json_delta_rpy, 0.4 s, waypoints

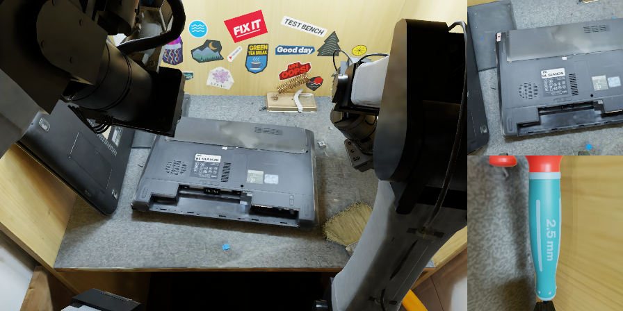R 315 -320 53, 3 -68 -73, -1 -73 68, 2. L 233 86 262, 58 -15 -80, -24 -97 0, 46. Camera -80 -2 550, 64 -1 -77, -1 -100 1

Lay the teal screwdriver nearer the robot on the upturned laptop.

{"right": {"position": {"x": 3.9, "y": -1.5, "z": 10.5}, "rotation": {"roll": -0.6, "pitch": -1.9, "yaw": -0.5}, "grip": 0.01}, "left": {"position": {"x": 0.1, "y": 0.1, "z": -0.3}, "rotation": {"roll": 0.0, "pitch": 0.0, "yaw": 0.1}}}
